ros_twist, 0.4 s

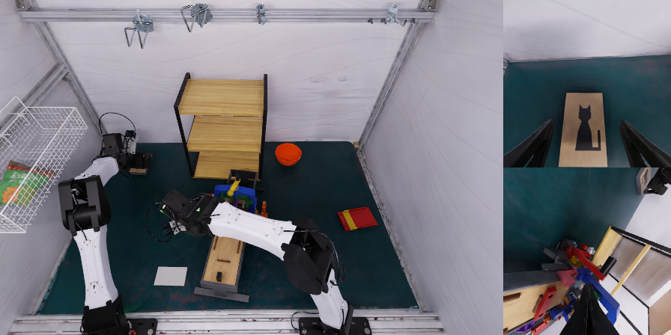R 304 73 162, 67 5 -74, 68 37 64, 0. L 630 405 51, 72 -5 -69, -7 -100 0, 89. Camera -139 -67 873, 66 0 -75, -1 -100 0

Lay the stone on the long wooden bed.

right_twist: {linear: {x: 0.000, y: 0.000, z: 0.000}, angular: {x: 0.00, y: 0.00, z: 0.00}}
right_gripper: {position: 0.000}
left_twist: {linear: {x: -0.002, y: -0.001, z: -0.001}, angular: {x: 0.00, y: 0.00, z: 0.00}}
left_gripper: {position: 0.090}
